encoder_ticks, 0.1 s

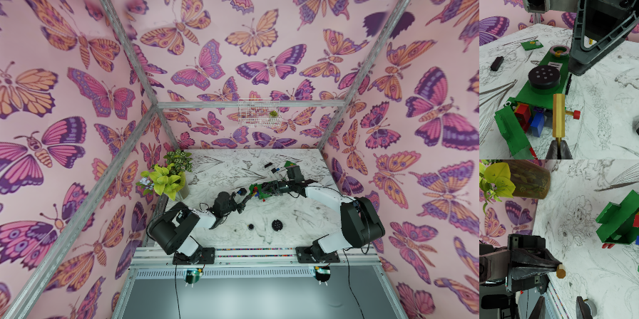R joints 19 88 50 -13 -56 28, 278 -56 158, 5 90 -43, 25 -43 -87, 26. L joints -38 87 19 53 21 6, 258 24 124, 48 -84 -26, -87 -50 -1, 4. Camera -114 77 889, 65 0 -76, -1 -100 0
2266,3044,2612,1898,1406,2362,26,1611,3037,2260,2646,2291,2121,4

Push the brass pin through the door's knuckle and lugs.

2303,3060,2602,1962,1432,2410,26,1611,3037,2260,2646,2291,2121,0
